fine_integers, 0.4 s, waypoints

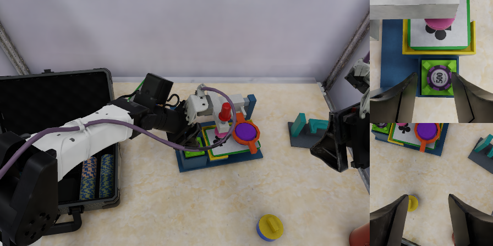R 267 -273 320, 71 32 -63, 42 -91 1, 52. L 417 -36 120, 18 -79 -59, -98 -21 -2, 46. Camera 8 5 719, 61 -2 -79, -1 -100 2
26662,-27265,32033,-26263,-5817,-12547,5203,41733,-3623,12040,18481,-15157,9673,4561

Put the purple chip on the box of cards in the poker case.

26661,-27264,32032,-26263,-5817,-12547,5142,40974,-3629,10499,18548,-15257,9355,4511
